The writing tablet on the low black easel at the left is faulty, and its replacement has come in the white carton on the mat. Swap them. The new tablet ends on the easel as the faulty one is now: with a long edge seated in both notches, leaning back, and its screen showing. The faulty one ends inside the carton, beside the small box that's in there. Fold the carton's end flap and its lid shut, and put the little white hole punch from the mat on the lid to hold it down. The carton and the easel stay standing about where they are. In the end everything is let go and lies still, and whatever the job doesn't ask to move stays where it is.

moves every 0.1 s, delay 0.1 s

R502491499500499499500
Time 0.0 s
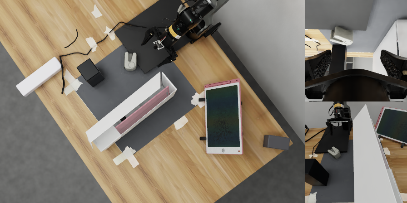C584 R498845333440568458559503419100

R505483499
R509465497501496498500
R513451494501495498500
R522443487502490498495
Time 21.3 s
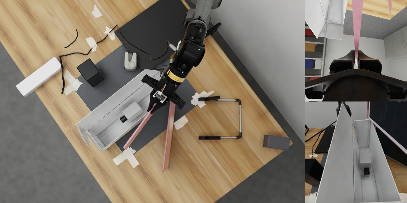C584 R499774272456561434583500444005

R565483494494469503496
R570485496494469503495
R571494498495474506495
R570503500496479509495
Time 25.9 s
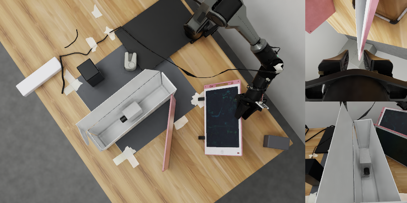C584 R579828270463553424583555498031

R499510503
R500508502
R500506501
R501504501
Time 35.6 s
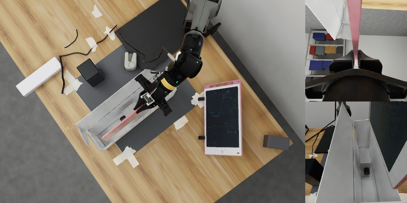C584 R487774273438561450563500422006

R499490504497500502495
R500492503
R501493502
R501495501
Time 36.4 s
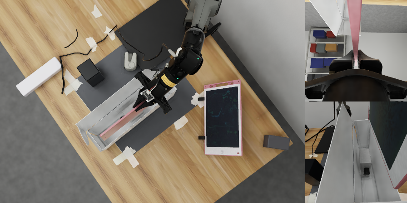C584 R486771274437559449562499422006

hold
hold
R500502500
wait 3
R500510499
R499517498502500499495
R498529497502500498495
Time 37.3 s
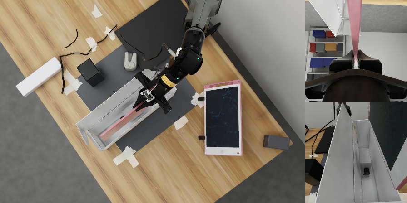C584 R487773274437559449563499422006

R498536496502500497495
R498541496
R498542496501500498495
R498542497501500498495
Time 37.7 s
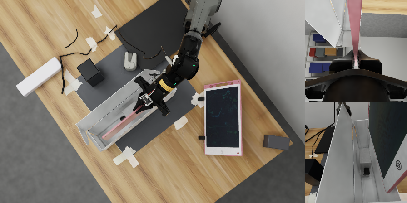C584 R486786273439562451563500422006

R498542497
R498543498500500498495
R498543498500500498495
R498543498500500498495
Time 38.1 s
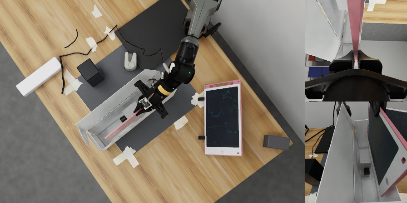C584 R486801273441565452563500422006

R498542499500501498495
R497537499
R497533499500501498495
R497529498
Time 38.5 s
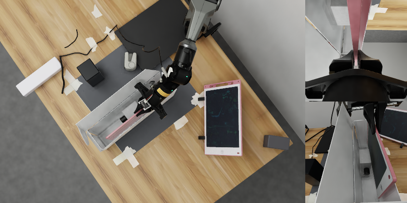C584 R485813273442565452562498422006

R497528499500500498495
R497528499
R497528500
R498525500501500498495
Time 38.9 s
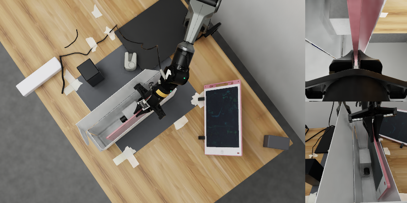C584 R485821273443565450563496422006

R498522500
R498516500
R498511500
R498508501501501499514
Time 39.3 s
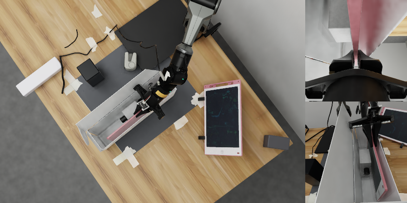C584 R484825273444565449563495423006

R498507501501501499508
R499508501
R499508502503501499500
R500508502503502499500
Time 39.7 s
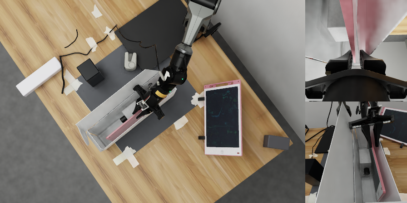C584 R484825273444564448563494423014

R500508502503501499500
R500507502
R499506502
R500506502
R500505501
R500504501
R500504501
R500504501
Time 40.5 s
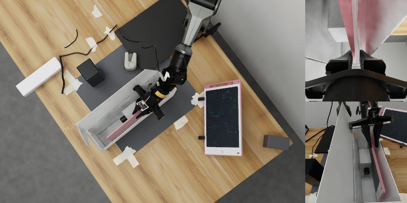C584 R484825273443565449563494423014

R501503501
R500494501500500501500
R500485501500501503500
R497470499500500506500
R494455497498500509500
R485444485495497510500
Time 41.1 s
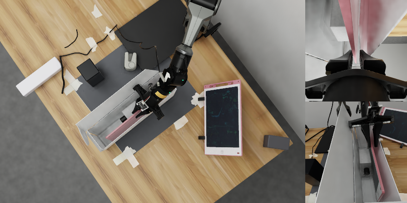C584 R483824273441566452562498421014

R478441476492495509500
R470438467490494509500
R463438464490494510500
R459439460490493510495
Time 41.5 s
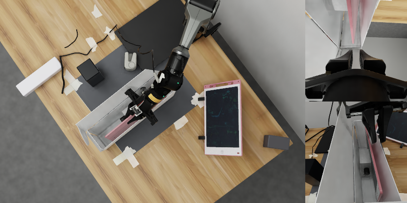C584 R477811267438560449564500423014

R457439458490493510495
R457451459492494508500
R457461461493495506500
R463475470496497504500
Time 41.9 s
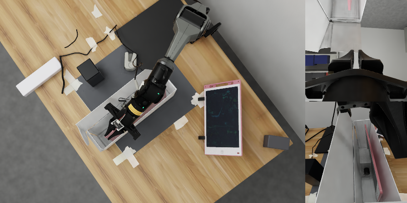C584 R462798253438551441569500427008

R469482476497499503500
R480492486497500503500
R488498492496500503500
R495504499496500503500
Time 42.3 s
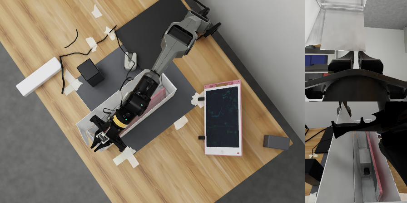C584 R451798243439551440570501429008

R498510502495500503500
R507514510497500503500
R515518517
R522528523504501498500
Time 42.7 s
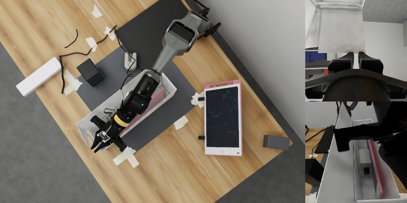C584 R451799243437545436571498429008

R525535526507503496500
R522542523509504494500
R519530517505504495500
R513515510
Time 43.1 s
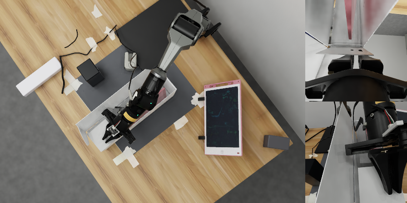C584 R458819251440558445568500426008

R508510506498501501500
R505509503
R505512502
R505511503
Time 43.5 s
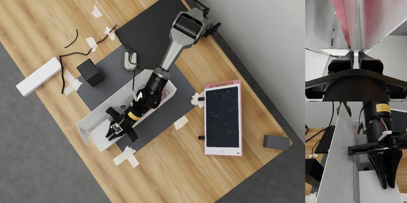C584 R460822252438556445566499425008

R505510503
R507503505
R509496506
R511487509502500499509
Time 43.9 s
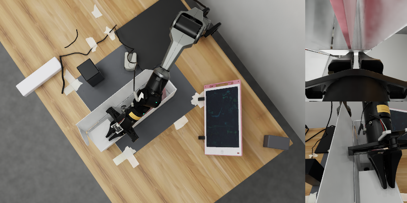C584 R460822252438555444566499425008

R514477510502500499509
R513474509501500499508
R510471507
R506473503497499502500
